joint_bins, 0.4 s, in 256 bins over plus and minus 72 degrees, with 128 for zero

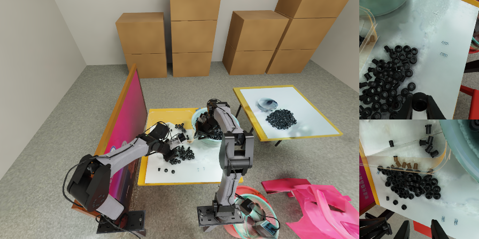R joints -1 106 93 -75 -26 3, 355 -160 148, 3 45 -89, -7 -89 -45, 27. L joints -35 90 62 -31 26 27, 271 -43 122, 12 -61 -78, -94 -33 11, 18. Camera -130 -35 831, 67 -4 -74, -6 -100 0

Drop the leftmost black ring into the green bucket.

115 121 110 129 121 114 78 126 155 134 174 148 125 0
